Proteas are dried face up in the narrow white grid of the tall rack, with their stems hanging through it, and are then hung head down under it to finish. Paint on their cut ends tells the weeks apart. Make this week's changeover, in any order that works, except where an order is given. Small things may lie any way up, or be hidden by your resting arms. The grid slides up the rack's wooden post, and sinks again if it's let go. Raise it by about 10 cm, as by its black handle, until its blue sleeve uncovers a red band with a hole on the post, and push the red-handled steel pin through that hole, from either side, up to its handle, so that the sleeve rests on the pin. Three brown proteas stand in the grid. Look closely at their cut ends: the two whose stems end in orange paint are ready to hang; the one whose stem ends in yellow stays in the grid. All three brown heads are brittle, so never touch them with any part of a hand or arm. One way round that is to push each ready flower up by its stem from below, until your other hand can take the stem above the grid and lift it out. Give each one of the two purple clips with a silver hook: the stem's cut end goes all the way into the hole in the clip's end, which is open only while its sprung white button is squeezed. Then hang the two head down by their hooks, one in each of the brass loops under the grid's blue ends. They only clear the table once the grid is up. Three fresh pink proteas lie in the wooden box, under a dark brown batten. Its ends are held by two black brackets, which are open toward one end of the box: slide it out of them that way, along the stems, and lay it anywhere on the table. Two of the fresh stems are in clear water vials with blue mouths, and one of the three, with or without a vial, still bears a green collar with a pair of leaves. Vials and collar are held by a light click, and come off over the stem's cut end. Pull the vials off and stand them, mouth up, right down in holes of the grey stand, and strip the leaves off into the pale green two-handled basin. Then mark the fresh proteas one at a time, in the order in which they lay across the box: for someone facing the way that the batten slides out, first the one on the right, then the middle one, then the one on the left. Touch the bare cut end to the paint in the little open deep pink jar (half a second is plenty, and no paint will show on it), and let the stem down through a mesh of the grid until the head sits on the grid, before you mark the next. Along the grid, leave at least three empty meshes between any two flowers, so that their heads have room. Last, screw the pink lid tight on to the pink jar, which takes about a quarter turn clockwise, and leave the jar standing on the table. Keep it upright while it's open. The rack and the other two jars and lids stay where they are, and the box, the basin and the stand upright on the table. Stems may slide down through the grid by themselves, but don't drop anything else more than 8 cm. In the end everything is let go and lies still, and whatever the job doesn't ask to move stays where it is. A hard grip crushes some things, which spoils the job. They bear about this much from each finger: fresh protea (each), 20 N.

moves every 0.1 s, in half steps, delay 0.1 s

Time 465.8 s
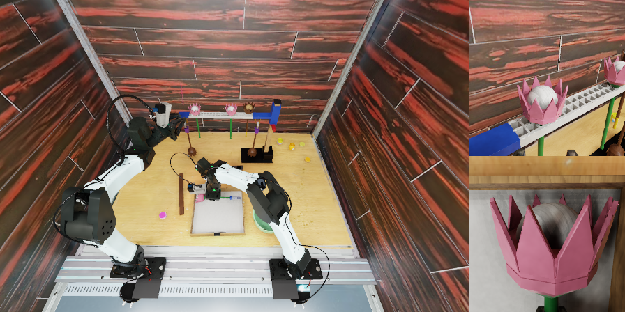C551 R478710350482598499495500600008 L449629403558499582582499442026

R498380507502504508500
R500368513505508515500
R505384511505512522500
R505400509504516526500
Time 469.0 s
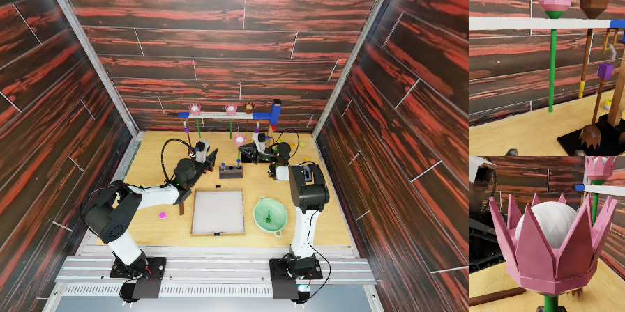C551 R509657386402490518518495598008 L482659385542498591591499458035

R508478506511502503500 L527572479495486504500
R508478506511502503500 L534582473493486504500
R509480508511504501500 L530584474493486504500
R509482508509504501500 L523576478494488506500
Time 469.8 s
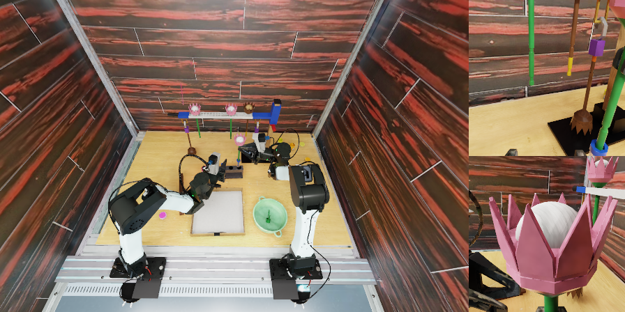C551 R509657386402489517518494598008 L493672379534499594594499465035

R509482508509504501500 L527562479497488503500
R509482508509504501500 L520552483499488502500
R507482508509504501500 L527560479497486503500
R504482507509502501500 L537572472497484503500
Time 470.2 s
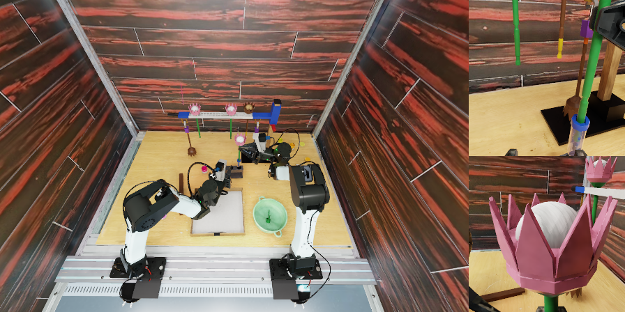C551 R510657386402489518519494598008 L498678377531499595595499469035

R501484504507502502500 L546582467495484504500
R501484504507502502500 L544588466495484506500
R501486504507502502500 L525572473495486506500
R501486504507502502500 L511556482497486503500
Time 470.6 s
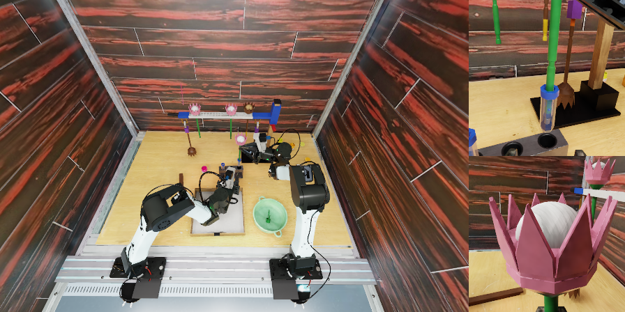C551 R510656386402489518519492598008 L507687372527499596596498473035

R501486504 L498542488497490505500
R501488504 L495536491497492505500
R502488506 L495536491495496506500
R500488506 L497538490494496508500
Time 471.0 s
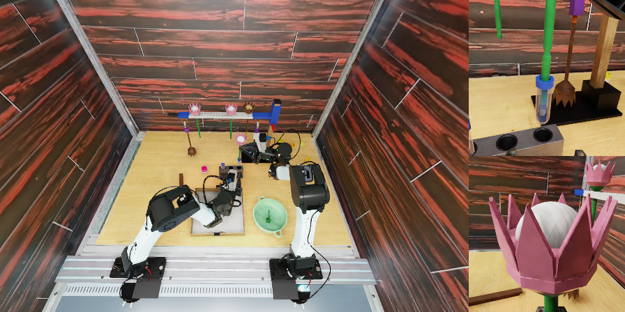C551 R510656386402489518519491598008 L507687372523498597597497477035

R500488506 L499540490494498508500
R502490506 L499540490494498508500
R502490506 L501540489494500508500
R500488506 L501540489494500508500
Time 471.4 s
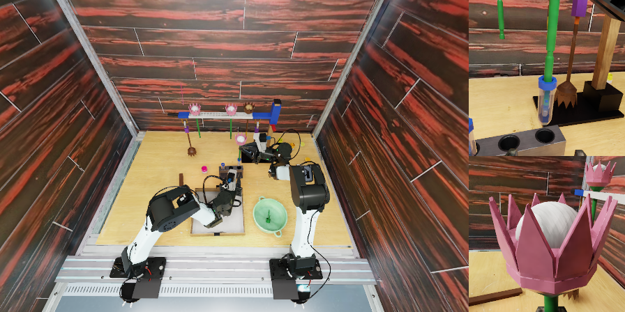C551 R510656386402489518519491598008 L507687372522498597597497477035

R500490506 L501540489494500508500
R500490506 L501540489494500508500
R502490506 L501540489494500508500
R502490506 L501538489494500508500
R500490506 L500528492495500506500
R502490506 L496516495
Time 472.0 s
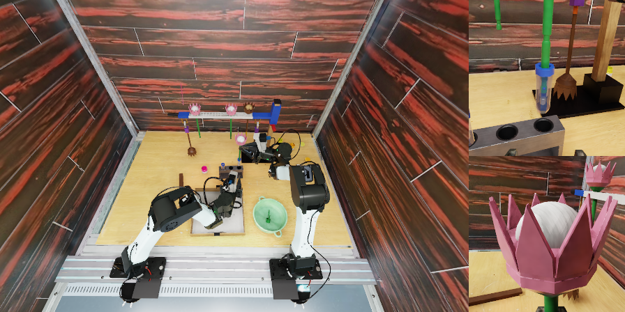C551 R510656386402489518519491598008 L508690371523500597597499477035

R502490506 L495512497
R500490506 L495512497
R500490506 L495512497
R500490506 L495512497
R502490506 L495512497
R500490506 L495512497
R502490506 L496510499
R502490506 L498508499
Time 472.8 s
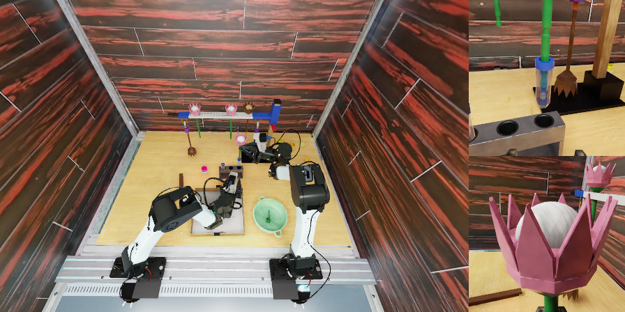C551 R510656386402488518519491598008 L507691370523500597597500477035

R502492506
R499492504
R499492504
R502498506500500500500
R504504505
R504506505
R504510505498500501500
R503514503
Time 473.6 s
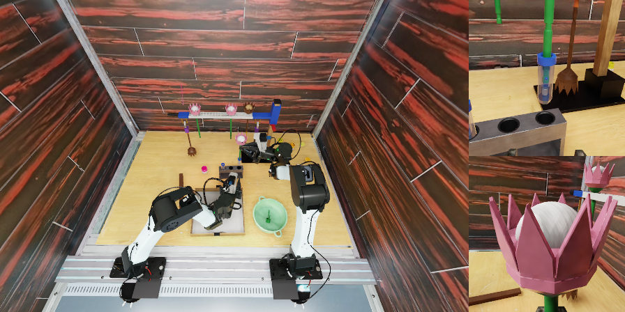C551 R511656387402488518519491598008 L507691370523501597597500477035

R501512502
R501508502
R501506502
R501504502
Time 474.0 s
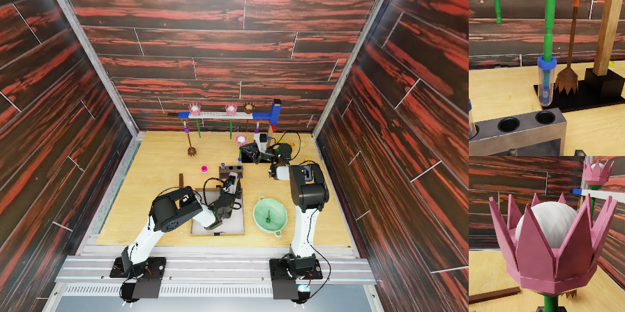C551 R511657387402488518519491598008 L507692370523501597597500477035

R501506502
R501506502
R501506502
R501506502
R501504502
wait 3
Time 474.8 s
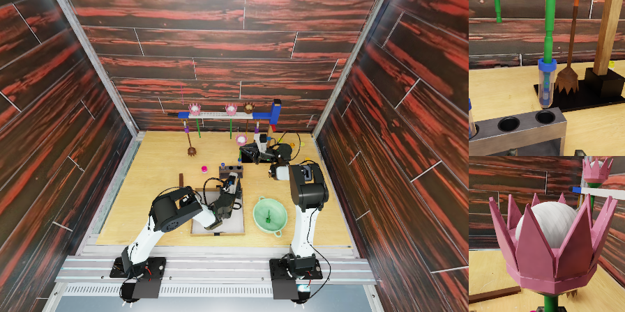C551 R511658387402488518519492598008 L507692370523501597597500477035

hold
R499514504496500499500
R500528508494502500500
R501536510491502499500 L501504510499500502500
R501536510491502499500 L500508521
R500530508494502500500 L508506546499500504500
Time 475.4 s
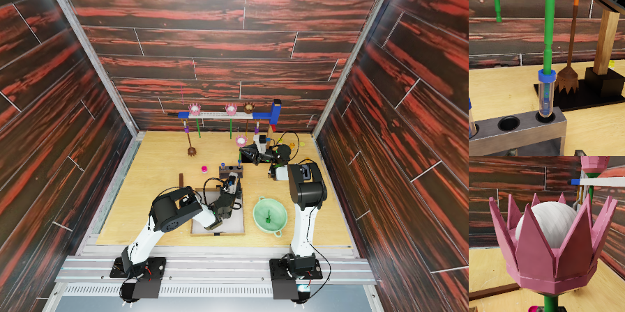C551 R511662388402489519519496598008 L507693370523502597597501477035

R500528506493502498500 L517498568
R500526506494500500500 L520488586
R499518504 L517486583504500499500
R499514504 L515492564
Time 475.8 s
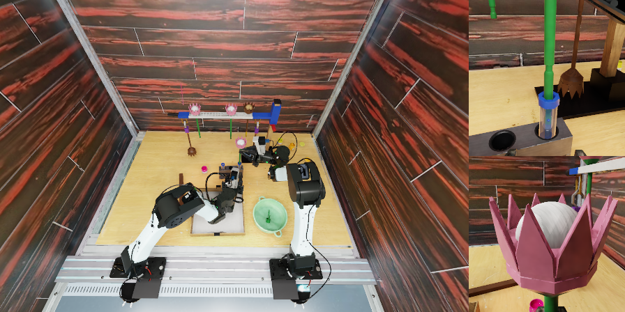C551 R511666389402490519519499598008 L509693381520502598598500480035

R499506502 L515498550
L515496541
L512490540
L509488535
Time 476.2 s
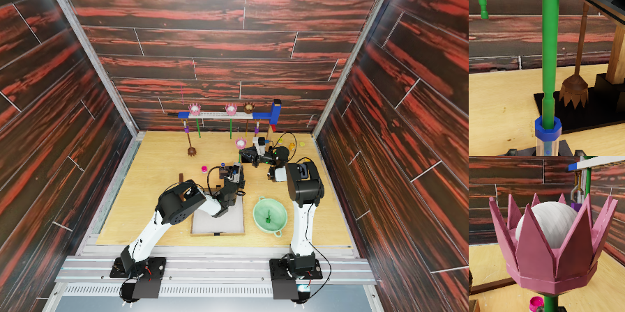C551 R511667389402490519519499598008 L511694387521502598598501479035

R500496500 L506488532
R499492498 L505490530
R499490498 L505490530
R499490498 L503488524
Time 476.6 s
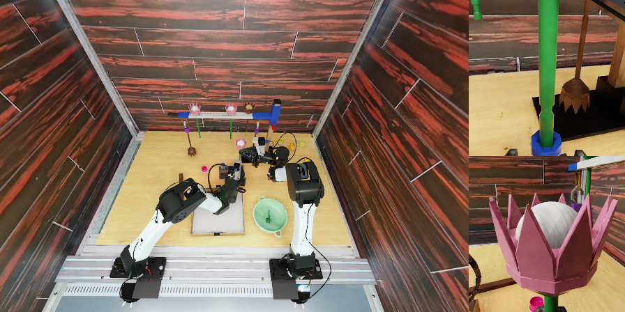C551 R511667389402490519519499598008 L512694389521502598598501479035

R501490498 L502488520
R501490498 L502484512503502497500
R499490498 L502478508505502494500
R499490498 L502476506505502494500
